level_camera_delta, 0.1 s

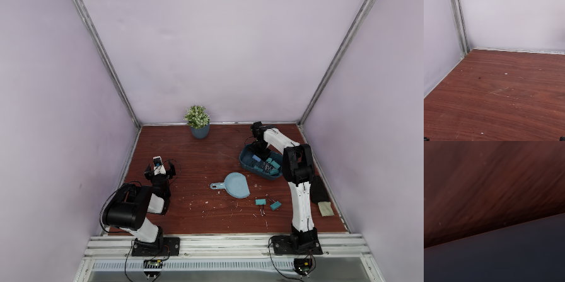R 264 847 577, 9 99 9, 71 0 -70, 68. L -283 755 473, -33 12 94, 94 9 32, 87. Camera 874, -1 77 64, 100 1 0

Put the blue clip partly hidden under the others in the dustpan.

R499504499499499501500 L500500500
